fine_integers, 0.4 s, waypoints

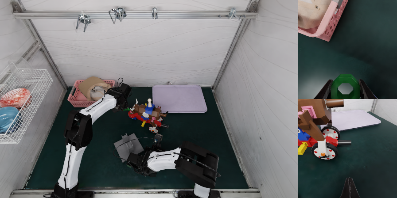R 247 -122 85, 85 -35 -39, -37 -93 4, 0. L 502 127 83, 46 19 -87, 39 -92 1, 40. Camera -125 -61 900, 65 -1 -76, -1 -100 0
24722,-12181,8478,23944,-4263,15818,0,50163,12673,8337,-28907,-5837,-7647,3989

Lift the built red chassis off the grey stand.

24722,-12181,8478,23946,-4273,15822,0,50362,12659,8438,-29035,-6035,-7616,3648
